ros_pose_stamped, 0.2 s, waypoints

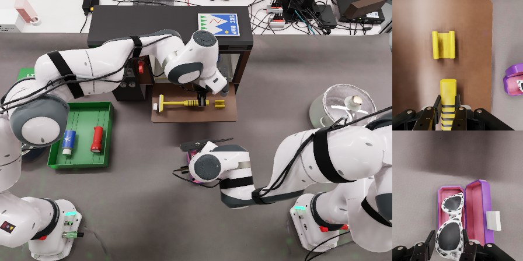R 177 -41 106, 24 4 -97, 17 -99 1, 43. L 435 -61 189, -3 -2 -100, -100 1 3, 22. Camera -57 0 1049, 39 -4 -92, -3 -100 3
right_pose: {position: {x: 0.1766, y: -0.0414, z: 0.1055}, orientation: {x: -0.989, y: -0.085, z: -0.122, w: 0.008}}
right_gripper: {position: 0.0427}
left_pose: {position: {x: 0.4353, y: -0.0610, z: 0.1887}, orientation: {x: 0.704, y: -0.710, z: -0.004, w: 0.017}}
left_gripper: {position: 0.0220}

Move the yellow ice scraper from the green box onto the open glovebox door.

right_pose: {position: {x: 0.1765, y: -0.0414, z: 0.1055}, orientation: {x: -0.989, y: -0.088, z: -0.121, w: 0.007}}
right_gripper: {position: 0.0242}
left_pose: {position: {x: 0.4477, y: -0.0634, z: 0.1683}, orientation: {x: 0.713, y: -0.701, z: -0.003, w: 0.008}}
left_gripper: {position: 0.0040}
